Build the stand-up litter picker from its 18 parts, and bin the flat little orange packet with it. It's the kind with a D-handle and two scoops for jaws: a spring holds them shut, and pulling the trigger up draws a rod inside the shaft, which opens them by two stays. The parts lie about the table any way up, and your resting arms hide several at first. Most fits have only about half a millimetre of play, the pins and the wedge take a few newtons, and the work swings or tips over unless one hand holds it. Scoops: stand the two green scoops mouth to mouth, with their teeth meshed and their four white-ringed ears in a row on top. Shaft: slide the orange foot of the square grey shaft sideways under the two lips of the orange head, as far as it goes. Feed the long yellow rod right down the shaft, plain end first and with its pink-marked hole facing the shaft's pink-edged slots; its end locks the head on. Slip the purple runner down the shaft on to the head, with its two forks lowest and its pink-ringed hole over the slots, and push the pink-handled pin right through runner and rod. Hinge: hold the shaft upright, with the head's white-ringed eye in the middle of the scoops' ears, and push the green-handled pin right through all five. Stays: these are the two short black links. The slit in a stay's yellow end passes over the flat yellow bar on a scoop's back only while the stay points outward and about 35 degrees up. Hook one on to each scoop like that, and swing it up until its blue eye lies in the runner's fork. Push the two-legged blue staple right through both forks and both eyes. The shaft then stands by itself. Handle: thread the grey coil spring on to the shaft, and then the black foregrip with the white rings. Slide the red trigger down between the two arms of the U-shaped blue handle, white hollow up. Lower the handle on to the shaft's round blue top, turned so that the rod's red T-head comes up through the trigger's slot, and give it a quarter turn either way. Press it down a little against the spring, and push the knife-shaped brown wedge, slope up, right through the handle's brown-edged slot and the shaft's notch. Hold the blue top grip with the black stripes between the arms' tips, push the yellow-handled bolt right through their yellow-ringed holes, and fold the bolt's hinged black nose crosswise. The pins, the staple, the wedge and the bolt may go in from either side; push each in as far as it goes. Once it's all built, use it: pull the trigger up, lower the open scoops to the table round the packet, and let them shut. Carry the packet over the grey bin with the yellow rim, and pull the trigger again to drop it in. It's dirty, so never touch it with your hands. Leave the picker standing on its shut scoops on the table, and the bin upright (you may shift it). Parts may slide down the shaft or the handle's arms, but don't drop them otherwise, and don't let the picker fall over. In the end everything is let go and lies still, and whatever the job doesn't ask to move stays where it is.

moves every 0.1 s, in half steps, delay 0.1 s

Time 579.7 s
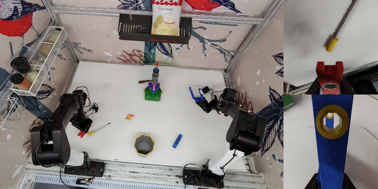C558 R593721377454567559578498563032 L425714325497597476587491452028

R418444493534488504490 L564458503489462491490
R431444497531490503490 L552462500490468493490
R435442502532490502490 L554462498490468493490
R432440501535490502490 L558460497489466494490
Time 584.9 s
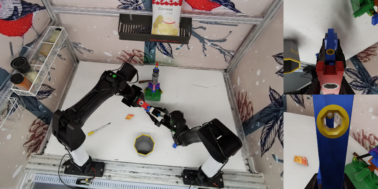C558 R513706354425520564555465576032 L503681349556583497555466576028

hold
L503496497503498500490
L504494496506494500490
L504496496506496500490
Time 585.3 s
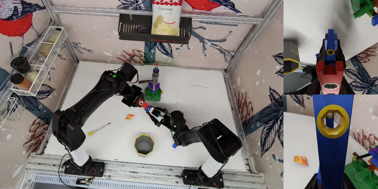C558 R513706354425520564555465576032 L504682349555583497555467577028

L503492497504496499490
L501490501
L503494500
L504500501
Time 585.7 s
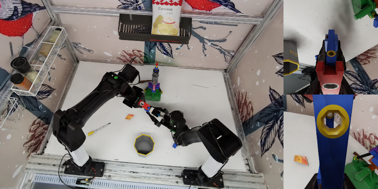C558 R513706354425520563555465576032 L504683349555584498554467578028

L504504501
hold
L503502500
L503504500
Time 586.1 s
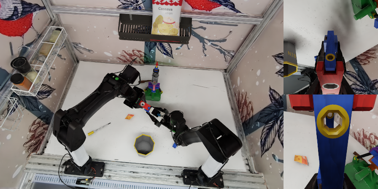C558 R513706354425521563555465576032 L505685349555584498553466578028

hold
hold
L500494500
L499494499
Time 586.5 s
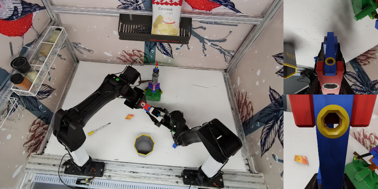C558 R513706354425521563555465576032 L506686349555583499553466578028

L499494499
L499492499
L499492499
L499492499
L499492499
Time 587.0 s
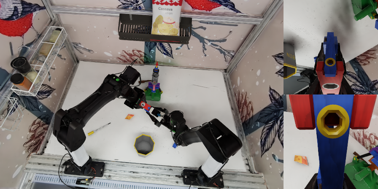C558 R513706354425520563555465576032 L506686349555583499553466577028

L499496499
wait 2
R500504500
hold
L503512503
L510526504
L514536509
